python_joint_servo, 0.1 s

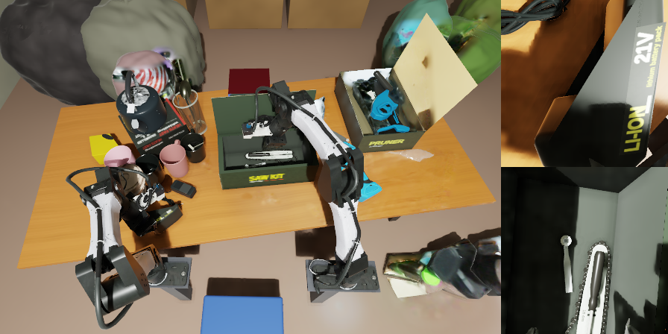R joints 25 126 123 -72 -21 -75, 412 -41 162, 8 44 -89, 96 19 18, 50. L joints 26 60 44 -70 10 71, 154 343 94, 14 -13 -98, -70 -71 0, 91. Camera -190 -26 978, 52 3 -85, 2 -100 -2
right.servo_j([0.437, 2.191, 2.154, -1.259, -0.361, -1.316])
right.gripper.move(0.050)
left.servo_j([0.455, 1.050, 0.760, -1.218, 0.182, 1.231])
left.gripper.move(0.091)

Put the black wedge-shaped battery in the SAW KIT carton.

right.servo_j([0.359, 2.082, 2.041, -1.264, -0.353, -1.350])
right.gripper.move(0.090)
left.servo_j([0.428, 1.069, 0.690, -1.140, 0.199, 1.215])
